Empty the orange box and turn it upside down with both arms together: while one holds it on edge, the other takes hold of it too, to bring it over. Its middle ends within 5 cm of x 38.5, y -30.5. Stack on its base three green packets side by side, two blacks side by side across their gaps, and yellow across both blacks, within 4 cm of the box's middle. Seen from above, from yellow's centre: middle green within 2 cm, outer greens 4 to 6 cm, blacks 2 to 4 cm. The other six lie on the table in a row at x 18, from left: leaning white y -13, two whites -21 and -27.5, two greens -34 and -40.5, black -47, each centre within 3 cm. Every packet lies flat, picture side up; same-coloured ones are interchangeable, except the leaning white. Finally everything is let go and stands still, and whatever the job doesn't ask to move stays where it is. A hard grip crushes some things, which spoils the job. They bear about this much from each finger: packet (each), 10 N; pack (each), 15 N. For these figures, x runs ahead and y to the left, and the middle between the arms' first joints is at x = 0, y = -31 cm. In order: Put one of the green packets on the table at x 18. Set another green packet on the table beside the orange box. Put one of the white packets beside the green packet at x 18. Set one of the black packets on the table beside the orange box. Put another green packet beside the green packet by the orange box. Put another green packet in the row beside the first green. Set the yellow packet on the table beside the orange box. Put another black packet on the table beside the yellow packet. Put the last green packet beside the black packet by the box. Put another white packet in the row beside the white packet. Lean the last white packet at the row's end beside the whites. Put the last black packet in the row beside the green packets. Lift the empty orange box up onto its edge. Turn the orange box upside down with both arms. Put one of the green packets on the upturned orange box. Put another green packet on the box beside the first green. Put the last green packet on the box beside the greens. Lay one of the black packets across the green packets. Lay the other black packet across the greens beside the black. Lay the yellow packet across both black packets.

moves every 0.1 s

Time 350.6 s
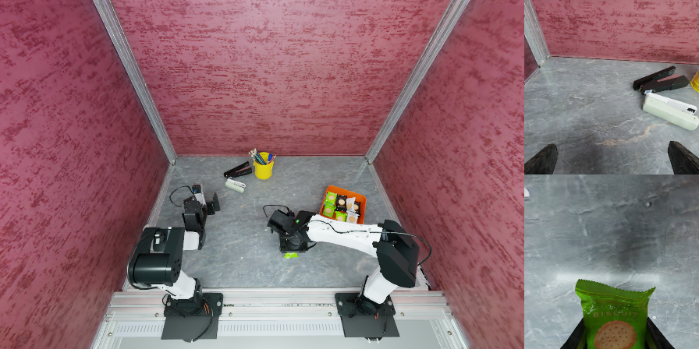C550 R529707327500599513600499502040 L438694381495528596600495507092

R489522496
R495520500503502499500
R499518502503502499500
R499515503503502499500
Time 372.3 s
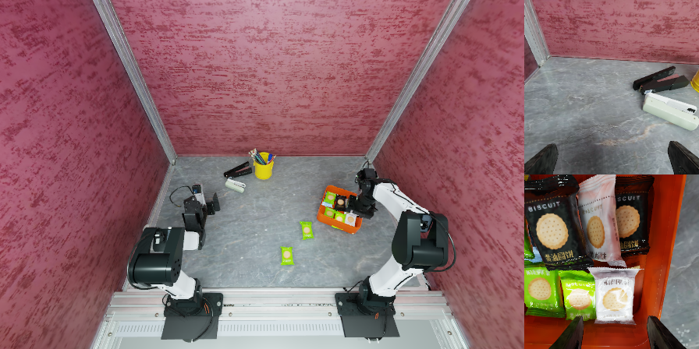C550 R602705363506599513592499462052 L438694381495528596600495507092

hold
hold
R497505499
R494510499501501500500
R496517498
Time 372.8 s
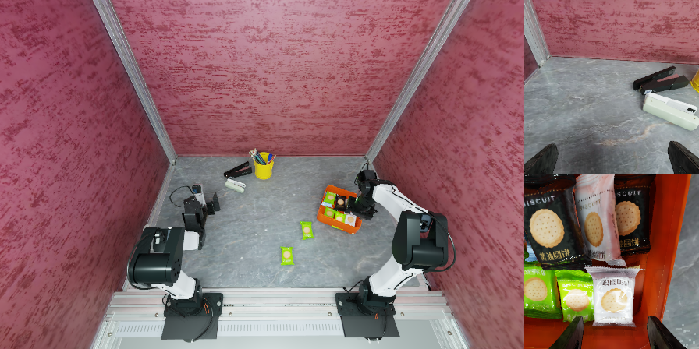C550 R602707362506599513592499462052 L438694381495528596600495507092

R499518500
R501515503
R500513505
R498512506
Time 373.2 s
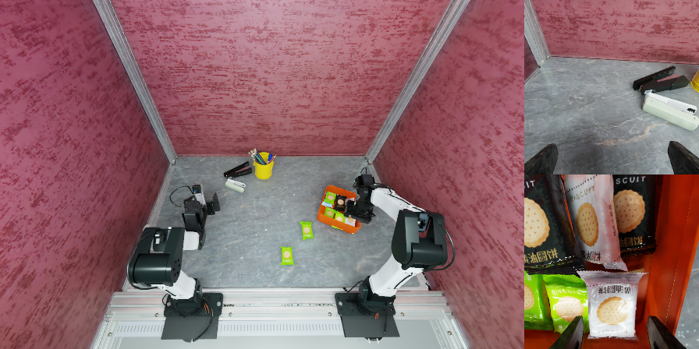C550 R602712362506599513592499462052 L438694381495528596600495507092

R496511505
R496510504
R497510502
R496511501
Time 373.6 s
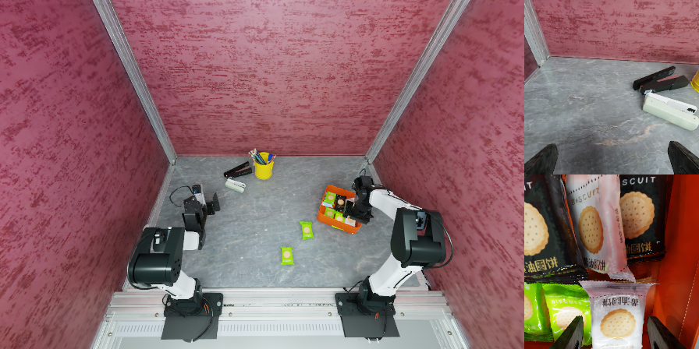C550 R601715363505599515592501462052 L438694381495528596600495507092

R496510501
R497507501
R498504501
R499503500
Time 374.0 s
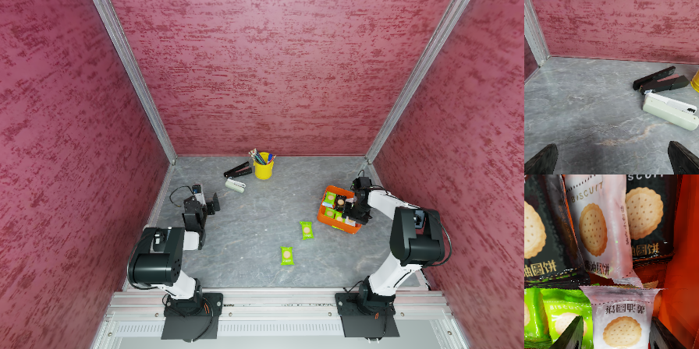C550 R601716363505599515592501462052 L438694381495528596600495507092

R498502500
R498502500
R499502500
hold
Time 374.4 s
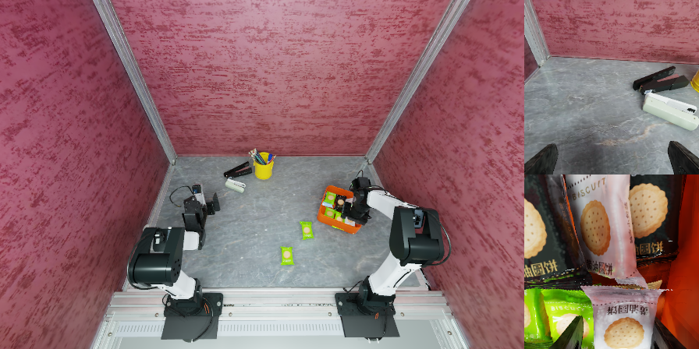C550 R600717363505599514592501461052 L438694381495528596600495507092

hold
hold
R500500500500500499487
R500500500500500500487
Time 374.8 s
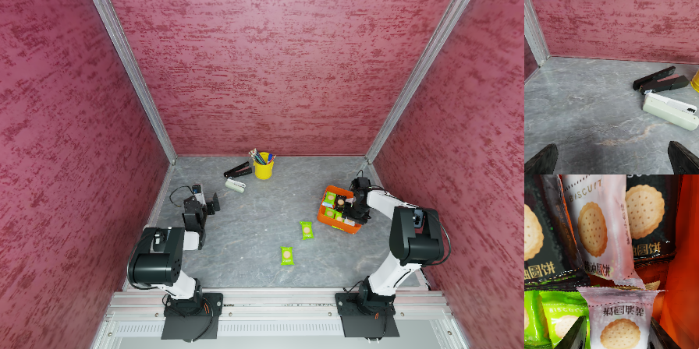C550 R601717363506599514592500460044 L438694381495528596600495507092

R500500500500500500493
hold
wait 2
R502490500
R503480501
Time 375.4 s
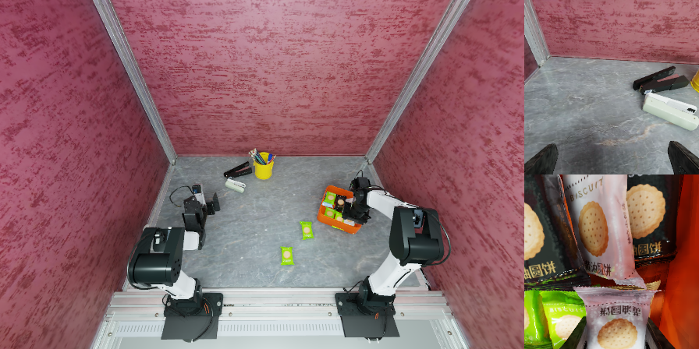C550 R601717363506599514592500461041 L438694381495528596600495507092

R503459503
R503440506
R502426506
R502422499
